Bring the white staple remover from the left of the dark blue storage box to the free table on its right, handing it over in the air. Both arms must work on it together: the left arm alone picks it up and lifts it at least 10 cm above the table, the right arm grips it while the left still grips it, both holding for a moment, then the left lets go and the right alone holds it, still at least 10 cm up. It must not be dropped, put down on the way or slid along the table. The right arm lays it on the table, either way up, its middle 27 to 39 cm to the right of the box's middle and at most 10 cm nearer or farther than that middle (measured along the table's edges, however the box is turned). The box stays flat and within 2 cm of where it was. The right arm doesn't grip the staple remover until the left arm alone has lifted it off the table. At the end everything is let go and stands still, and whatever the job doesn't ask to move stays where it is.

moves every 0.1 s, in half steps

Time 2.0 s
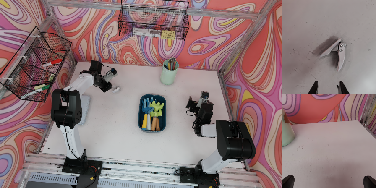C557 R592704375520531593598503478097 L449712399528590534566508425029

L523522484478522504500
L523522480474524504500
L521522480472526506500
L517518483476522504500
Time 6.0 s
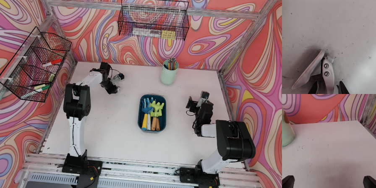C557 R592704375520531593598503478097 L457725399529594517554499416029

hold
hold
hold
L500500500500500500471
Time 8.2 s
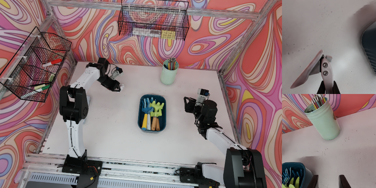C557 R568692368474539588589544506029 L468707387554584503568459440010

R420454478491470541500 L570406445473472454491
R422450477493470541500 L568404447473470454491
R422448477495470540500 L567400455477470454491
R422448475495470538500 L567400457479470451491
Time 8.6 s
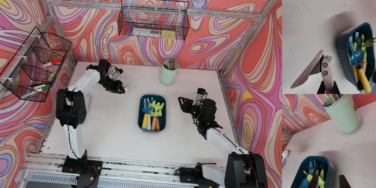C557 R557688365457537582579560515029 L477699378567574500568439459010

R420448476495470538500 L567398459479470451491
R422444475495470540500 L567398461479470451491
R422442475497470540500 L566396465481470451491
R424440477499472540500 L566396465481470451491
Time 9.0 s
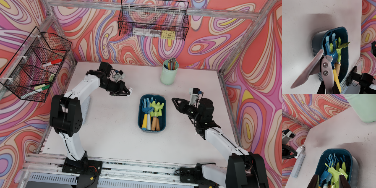C557 R546685361440533573564574519029 L486691371579561502560423480010

R424436477501472540500 L564394467481472451491
R426438479501472540500 L564392469483472451491
R428444479499472540500 L562392472483472451491
R428450479499470540500 L562392472483470451491
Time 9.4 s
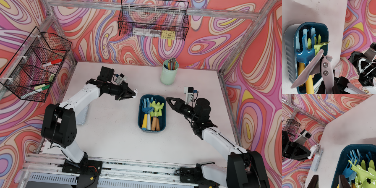C557 R535679358427522565547585524029 L494683364588547508547412501010

R428452475499470540500 L560390474485470451491
R449460482500478530500 L543404487493478460491
R454462479500480528500 L537406491495480462491
R459468481500482526500 L532412498498478466491
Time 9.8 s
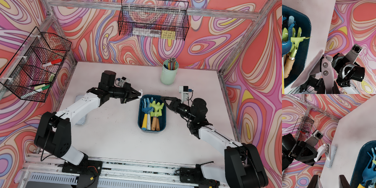C557 R527675356418512557532591527029 L502675359593534514532407517010

R456474479500482524500 L531420488498480468491
R467480482499486518500 L524424492502484476491
R473478484501486518500 L516424499504484476491
R477480486501486518500 L512430499504484476491
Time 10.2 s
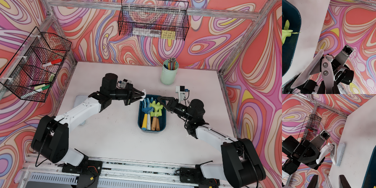C557 R522673354414505551522594527029 L506671357594527519522406525010

R477486486501486518500 L512436493504484476491
R477486484501486516500 L512438493504486478491
R479484483501488514500 L510436495506486477491
R483482485503490512500 L506436500509488481491
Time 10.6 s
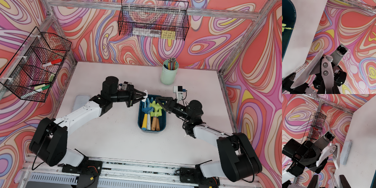C557 R519672353412500547514596526029 L508669355595523523515406532010

R483486485501488514500 L506438498506486477491
R483488485499484518500 L506438496504484474491
R485492487499486516500 L504442496506486475491
R489490485501488512500 L500442498509490479491
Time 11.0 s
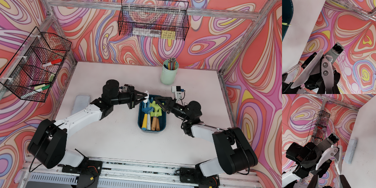C557 R518672353410495544507597524029 L510669354594519527508408538010

R493486484505492508500 L498440504515494483491
R493488486504494504500 L496444500515496487491
R493494488 L496448498515498489491
R493498490 L496452498515498491491
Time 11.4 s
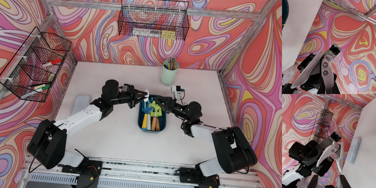C557 R517670352410493542504597526029 L510666355594516529504407537010

R495498492 L496456498515498491491
R498498494 L498470498512498493491
L500488500506500498491
hold
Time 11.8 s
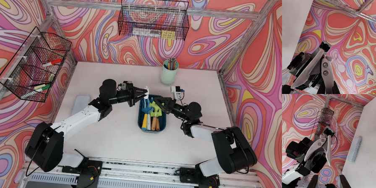C557 R517670351409493541504596526029 L510660355595510531500405531010

L502506500
L502508500
L500506500
L500506500
L500506500
L500506500
L500506500
L500506500
L500506500
L500504500
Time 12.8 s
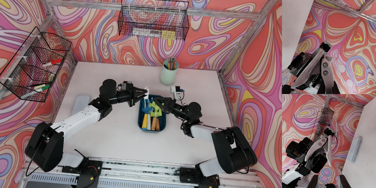C557 R517670351409493541504596526029 L510661355595511531501405531010

hold
hold
hold
hold
R486500505
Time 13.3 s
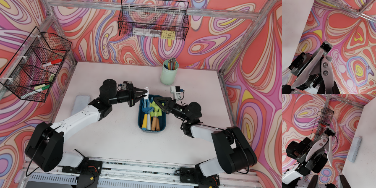C557 R516670351409492541504596526029 L509661355595511531501405531010

R474502508
R463502513
R462502525
R476504530502506500500
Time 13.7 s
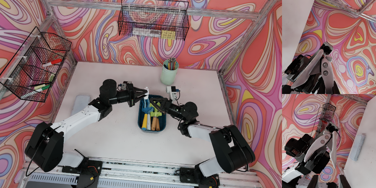C557 R511670350408492537502596527029 L509661355595511531501405531010

R480504531500508500500
R482504531500508498500
R478500530502506500500
R484502527502506498500
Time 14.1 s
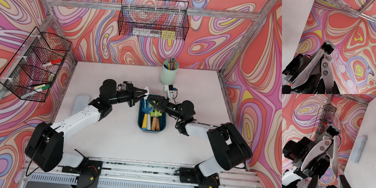C557 R508669351408491538502596527029 L509661355595511531501405531010

R486508527500506498500
R486506525500506498500
R484506525
R486506525
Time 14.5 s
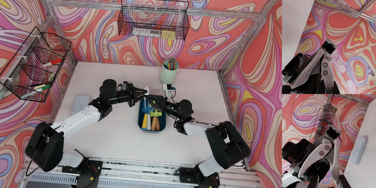C557 R506669352408491538502596527029 L509661355595511531501405531010

R488508525
R492508523
R493510521
R495510518
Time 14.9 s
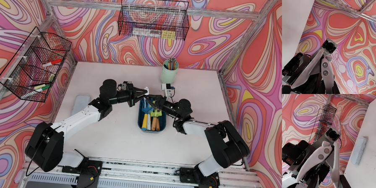C557 R505669353408491539502596527029 L509661355595511531501405531010

R497510518
R497508518
R497508518
R497508516
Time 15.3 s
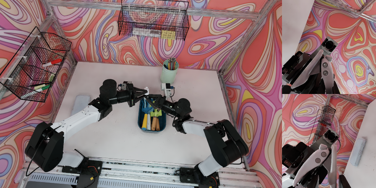C557 R504669355408492539503596527029 L509661355595511531501405531010

R499506510
R500502504
hold
hold
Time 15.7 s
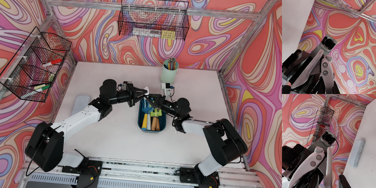C557 R504670355409492540504596527029 L509661355595511531501405531010

hold
R500498500500500500472
R500498500500500500472
R500498500500500500489
